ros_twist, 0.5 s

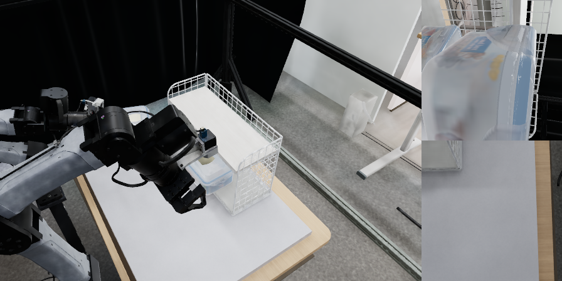R 277 -275 325, 50 -1 -86, 0 -100 1, 95. L 264 147 210, 92 -32 -23, 22 -8 97, 29. Camera 64 -687 901, 40 61 -69, 84 -54 0

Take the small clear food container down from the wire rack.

right_twist: {linear: {x: 0.000, y: 0.000, z: 0.000}, angular: {x: 0.00, y: 0.00, z: 0.00}}
right_gripper: {position: 0.095}
left_twist: {linear: {x: -0.034, y: 0.081, z: -0.075}, angular: {x: 0.00, y: -0.01, z: -0.19}}
left_gripper: {position: 0.022}
